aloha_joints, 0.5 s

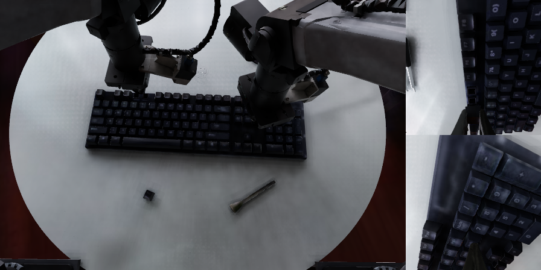R joints 33 113 80 -57 0 105, 301 -114 42, -1 0 -100, -95 -32 1, 0. L joints -28 121 97 -66 0 66, 358 118 65, 0 0 -100, -100 8 0, 15. Camera 59 -8 549, 38 0 -93, 1 -100 0
[-0.496, 2.120, 1.698, -1.148, -0.003, 1.159, 0.16, 0.579, 1.979, 1.391, -0.992, -0.005, 1.824, 0.00]

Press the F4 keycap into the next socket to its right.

[-0.497, 2.166, 1.701, -1.117, 0.002, 1.139, 0.00, 0.580, 2.031, 1.356, -0.912, -0.005, 1.831, 0.00]
